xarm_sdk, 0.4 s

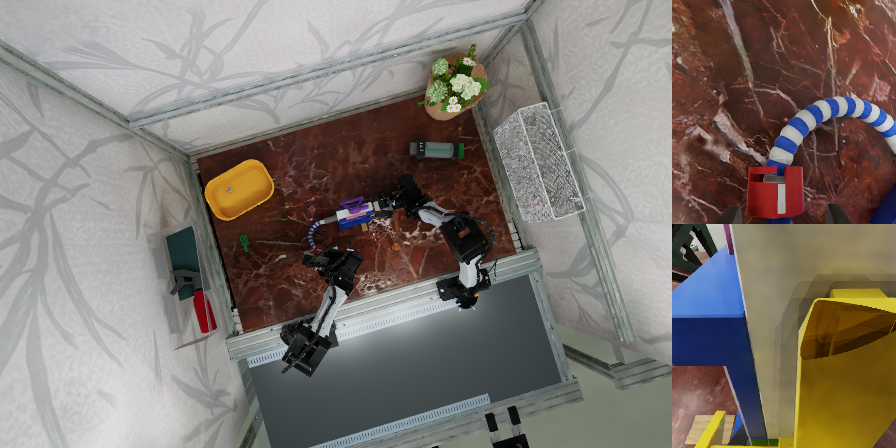R 367 -26 52, 0 97 -24, 100 0 0, 41. L 264 180 58, 60 29 -75, 73 -58 36, 44. Camera 285 116 1378, 5 -1 -100, -27 -96 0
right.set_servo_cartesian([366.7, -25.6, 51.8, 179.4, -75.9, 90.7])
right.set_gripper_position(370)
left.set_servo_cartesian([264.0, 179.8, 57.6, 154.3, -34.1, 66.5])
left.set_gripper_position(399)

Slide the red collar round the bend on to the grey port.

right.set_gripper_position(270)
left.set_servo_cartesian([269.7, 183.8, 40.2, 155.6, -33.1, 65.0])
left.set_gripper_position(402)
